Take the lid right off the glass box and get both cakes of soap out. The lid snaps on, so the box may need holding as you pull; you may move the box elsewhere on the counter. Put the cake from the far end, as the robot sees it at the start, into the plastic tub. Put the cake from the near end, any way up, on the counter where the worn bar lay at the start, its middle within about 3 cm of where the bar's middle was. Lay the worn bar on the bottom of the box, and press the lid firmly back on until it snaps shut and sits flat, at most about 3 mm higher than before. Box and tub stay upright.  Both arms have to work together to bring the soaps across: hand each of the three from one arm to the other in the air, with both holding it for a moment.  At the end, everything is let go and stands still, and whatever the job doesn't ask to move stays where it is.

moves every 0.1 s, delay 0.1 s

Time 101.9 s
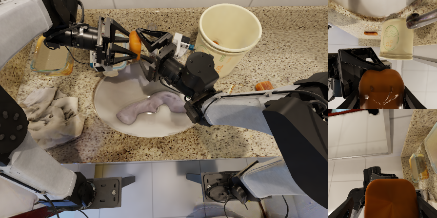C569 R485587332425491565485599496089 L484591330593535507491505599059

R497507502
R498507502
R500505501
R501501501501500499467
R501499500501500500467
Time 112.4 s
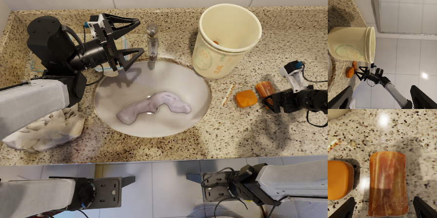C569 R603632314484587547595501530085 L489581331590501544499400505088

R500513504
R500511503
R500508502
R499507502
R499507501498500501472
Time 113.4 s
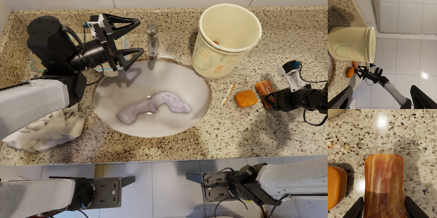C569 R603634316485586549595500530060 L489581331590501544499400505088

R499506496
R499506496
R499499495497500501493
R498492493496501501500
R495474493495501502500
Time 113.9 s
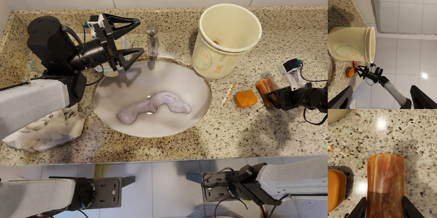C569 R603633317485585550595499530050 L489581331590501544499400505088

R491457495496501504500
R479452499496503509500
R468454502496506514500
R457466501495508520500
R452473499494510524500
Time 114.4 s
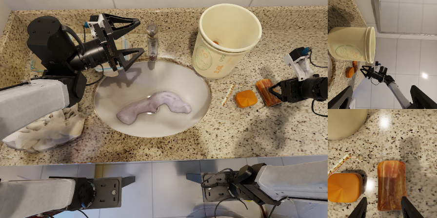C569 R596622318478587545596511527050 L489581331590501544499400505088

R452472501496511524500
R454467504498512523500
R455464507501512522500
R455464507502512522500
R454467506503511522500
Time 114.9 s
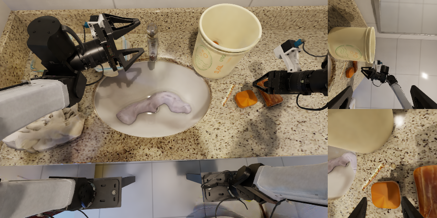C569 R580615319462582544592536513050 L489581331590501544499400505088

R453470504503511523500
R453472504504510523500
R455470507506510521500
R457468509508509520500
R458467510509509520500
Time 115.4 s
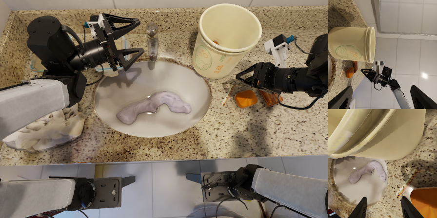C569 R561609320449571548582557503050 L489581331590501544499400505088

R459467512510508520500
R459467513510507520500
R459466514511505520500
R460465515511504520500
R461464515510502520500
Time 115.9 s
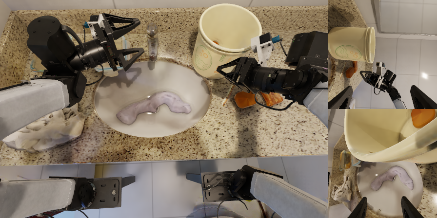C569 R544603321438556555567574500050 L489581331590501544499400505088

R461463515510501520500
R461461515509500521500
R461461514508499522500
R461460514507498522500
R461461515506497523500
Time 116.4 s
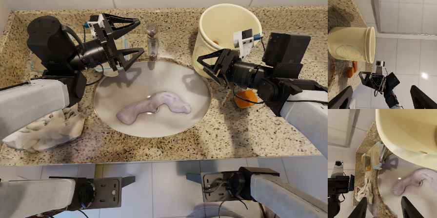C569 R527596325426538556547588502050 L489581331590501544499400505088

R460464514503496524500
R461465513501495524500
R474468509503496518500
R479468508504497516500
R481468507504497515500
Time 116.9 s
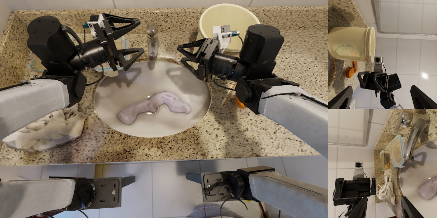C569 R513591329417523550524597497050 L489581331590501544499400505088

R485473505505497511500
R487475504504497510500
R488473504505498510500
R486474505505497510500
R487474504505497509500
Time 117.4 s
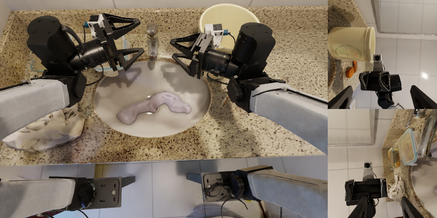C569 R507589330413515547512599492050 L489581331590501544499400505088

R490474505506498508500
R494473504507499506500
R493473505508499506500
R493473505508499506500
R492474506507499506500
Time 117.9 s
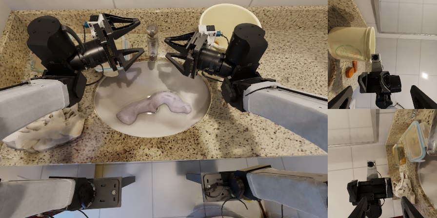C569 R504588330411511544506599488050 L489581331590501544499400505088

R492474506507499506500
R495474506508499505500
R498476505509500504500
R500477505509501503500
R500478504509501502500
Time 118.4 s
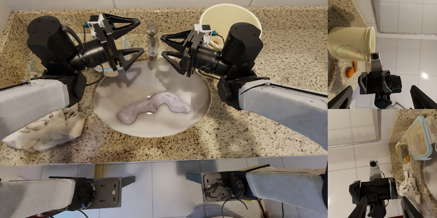C569 R502587330410508543502599487050 L489581331590501544499400505088

R500479504509500502500
R501480504509500502500
R501481503508501501500
R501487502506501501500
R501493501504500500500
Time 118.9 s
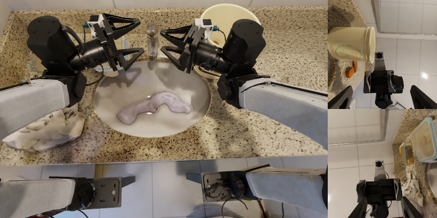C569 R501583331410504544501600492050 L489581331590501544499400505088

R501495500
R501496500
R501498500
hold
hold
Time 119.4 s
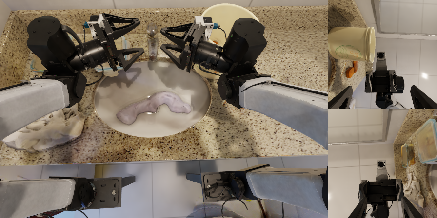C569 R501582331410503544501600494050 L489581331590501544499400505088

hold
hold
hold
hold
hold
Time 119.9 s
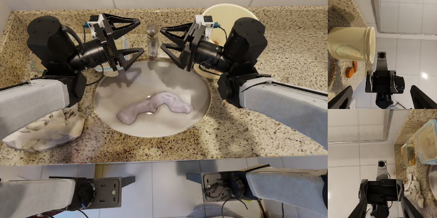C569 R501581331410503543501600496050 L489581331590501544499400505088

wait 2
R513506497502503493500
R527511495506506487500
R537517493508508481505
R541527492507508478505
R540540490503508476505
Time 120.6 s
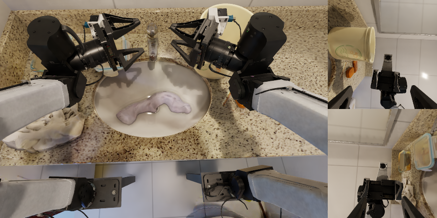C569 R511578331414507551514599509054 L489581331590501544499400505088

R540545489500507475500
R540545487499507475500
R540543487499506476500
R540542487498505476505
R540542486496505477505
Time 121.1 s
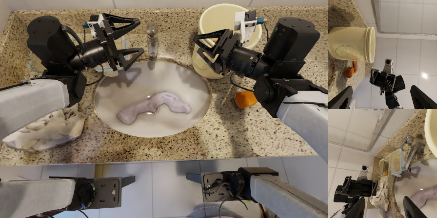C569 R528586328425526561542590514058 L489581331590501544499400505088

R540539486495503478505
R540534486496502479500
R540530486496500479500
R539528485495499479500
R538528483494497480505
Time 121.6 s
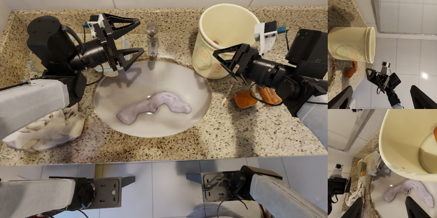C569 R545594325438544565564576510063 L489581331590501544499400505088

R537530483493496481505
R537534482491495482505
R536535481489494483500
R535533481489493483500
R535531481490492483500
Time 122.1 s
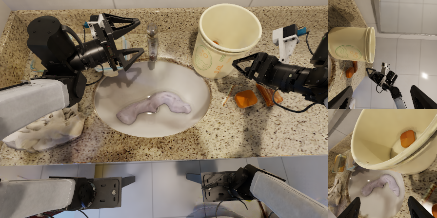C569 R562600322449559563581558510070 L489581331590501544499400505088

R535531481490491483506
R535530481490490483506
R535530481491490483505
R535529481491490483500
R535529481491490483500
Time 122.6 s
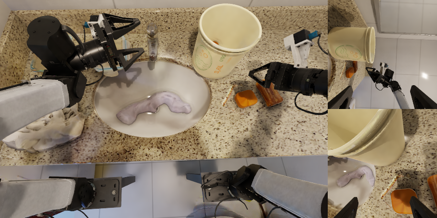C569 R578607319461573556592537515077 L489581331590501544499400505088

R535528483492490484500
R534528484493491484505
R531527484493492485505
R520522487493494491500
R515518490494495493500
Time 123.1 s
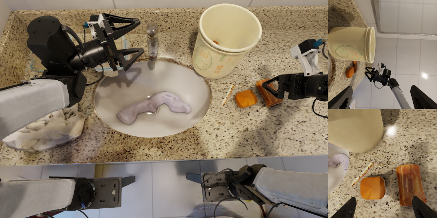C569 R592613315474582551596516522081 L489581331590501544499400505088

R513516492495496495500
R513516492496496495500
R514517492496497495500
R513517492496497496500
R512516493496498497500
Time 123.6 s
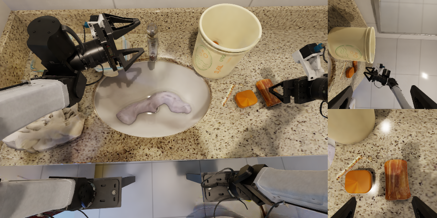C569 R599615314481584550596506527081 L489581331590501544499400505088

R509516493496498498500
R505515494496499500500
R504514494496499500500
R504515493495499501500
R505516493495499501500
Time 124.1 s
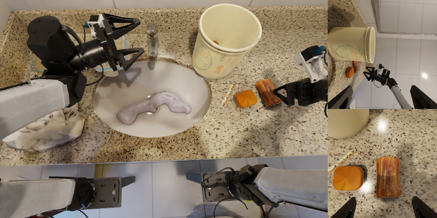C569 R602616313485585551595499530081 L489581331590501544499400505088

R504516493495500501500
R502514494496500501500
R499512494496500502500
R498513494496501504500
R496513493495501504500
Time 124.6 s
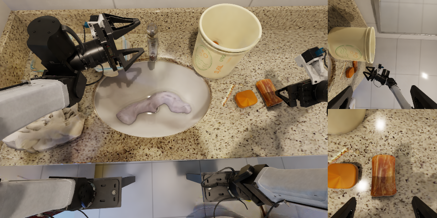C569 R605617313487585550595496531081 L489581331590501544499400505088

R496513493495501505500
R495513493495501505500
R495512494495501505500
R495509494496501504500
R495506495497501503500
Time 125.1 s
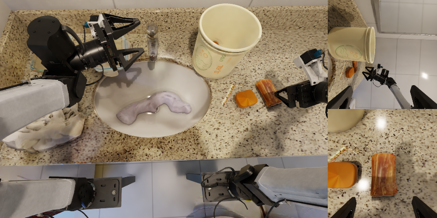C569 R605619313485586549595499531081 L489581331590501544499400505088

R496503496
R497503497
R498502498
R498502498
R499502499
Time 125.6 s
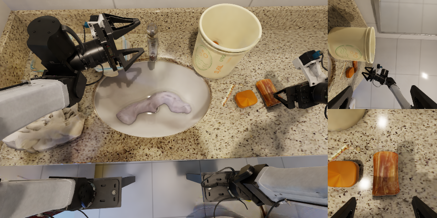C569 R604619312484587547595500531081 L489581331590501544499400505088

hold
hold
hold
hold
R502512506
R502523510
